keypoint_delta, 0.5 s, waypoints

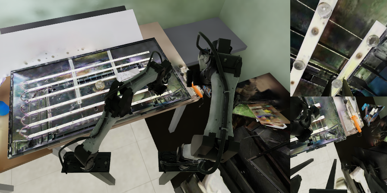R 246 584 448, 0 90 43, 100 -1 3, 92. L 92 855 564, 11 99 10, 75 -2 -66, 14. Camera 881, 2 85 53, 100 -2 0

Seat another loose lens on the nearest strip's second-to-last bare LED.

R500500500500500501500500500 L504501496497501502504500498
